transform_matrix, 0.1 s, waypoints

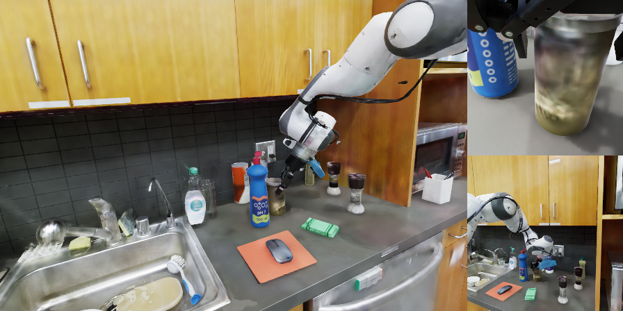R 715 89 99, 32 45 -83, 81 -58 0, 87. Camera -21 575 441, 90 -38 -21, -40 -91 -8
matrix: 0.486 0.812 0.323 0.715 0.673 -0.584 0.453 0.089 0.557 -0.003 -0.831 0.099; gripper: 0.087

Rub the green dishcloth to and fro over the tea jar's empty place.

matrix: 0.494 0.807 0.323 0.697 0.671 -0.590 0.448 0.067 0.553 -0.004 -0.833 0.116
